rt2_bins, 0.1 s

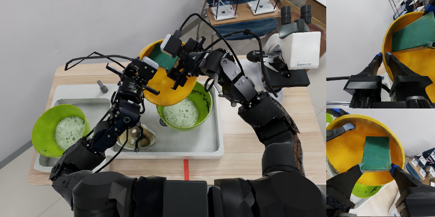R 407 37 334, 56 54 -63, 81 -52 28, 55. L 401 138 358, 98 -9 -18, -18 -75 -63, 5. Camera -4 10 864, 43 9 -90, 2 -100 -9

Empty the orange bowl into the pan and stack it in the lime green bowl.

0 121 125 125 128 127 128 221 127 127 127 127 126 128 255
